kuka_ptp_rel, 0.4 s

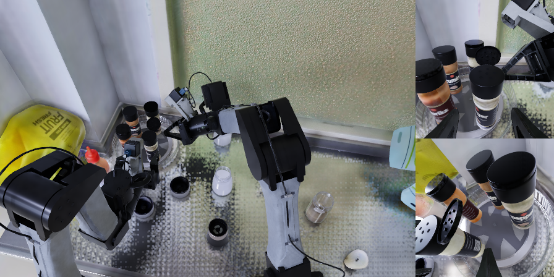R joints 14 121 73 -2 -53 -13, 433 14 79, 19 87 -46, 80 -41 -44, 0. L joints -29 109 16 83 -13 -3, 358 73 89, 95 -27 -16, -27 -96 0, 61. Camera -139 -46 805, 60 -6 -80, -10 -100 0

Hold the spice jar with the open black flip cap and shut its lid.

R: PTP_REL {A1 -0.14, A2 0.00, A3 -0.13, A4 0.45, A5 -0.27, A6 -0.10}
L: PTP_REL {A1 0.01, A2 0.12, A3 -0.13, A4 0.28, A5 0.03, A6 0.03}
L: GRIP(61.9)
